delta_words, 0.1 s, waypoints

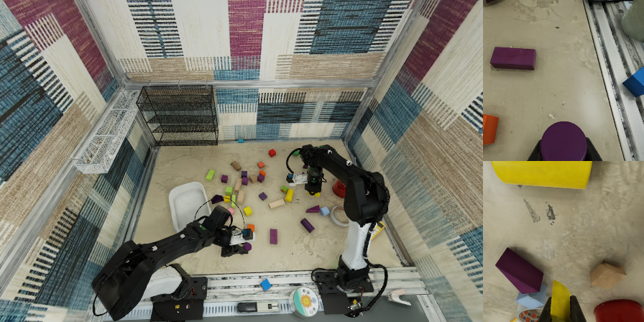R 319 816 481, 16 98 -9, 31 4 95, 14. L 9 828 240, 75 66 -10, -7 -7 -99, 29. Camera 889, -1 78 63, 100 1 0

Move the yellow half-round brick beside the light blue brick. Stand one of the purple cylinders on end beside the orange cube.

R left 8 down 27 away 6 tipaway 3 cw 1 tipleft 1 close 14 L right 12 up 21 away 6 tipaway 2 cw 4 tipright 14 close 29
